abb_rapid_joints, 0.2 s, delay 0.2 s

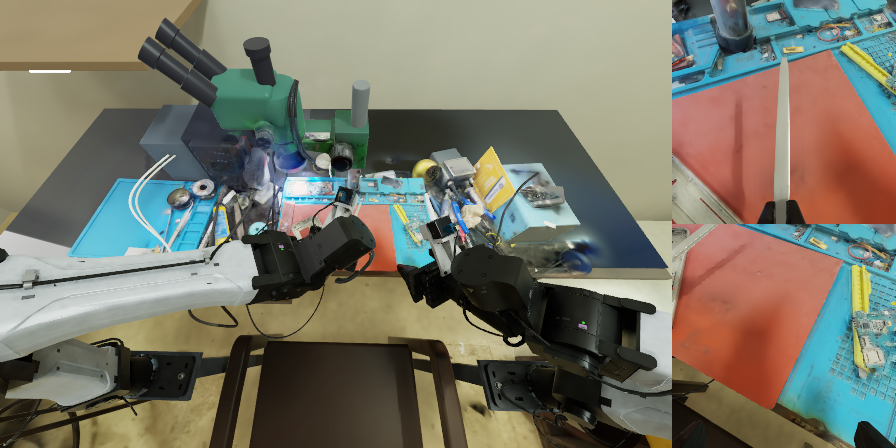R joints 58 67 34 -14 20 24, 216 -161 93, 63 37 -68, 46 -89 -6, 79. L joints -66 111 77 -18 -29 -36, 277 -13 86, 66 -30 -68, -36 -93 6, 8. Camera 53 -2 541, 48 2 -87, 2 -100 -1
T_ROB_R: MoveAbsJ [58.1,67.0,34.5,-13.9,20.0,24.3], vmax, fine, tool0;
T_ROB_R: g_MoveTo 78.9;
T_ROB_L: MoveAbsJ [-65.6,111.1,77.1,-17.5,-28.5,-35.7], vmax, fine, tool0;
T_ROB_L: g_MoveTo 7.6;

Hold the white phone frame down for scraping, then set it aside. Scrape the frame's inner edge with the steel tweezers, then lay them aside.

T_ROB_R: MoveAbsJ [50.9,49.2,26.7,-25.1,16.0,16.8], vmax, fine, tool0;
T_ROB_R: g_MoveTo 89.9;
T_ROB_L: MoveAbsJ [-67.2,134.1,111.3,-43.7,-30.4,-48.5], vmax, fine, tool0;
T_ROB_L: g_MoveTo 0.0;
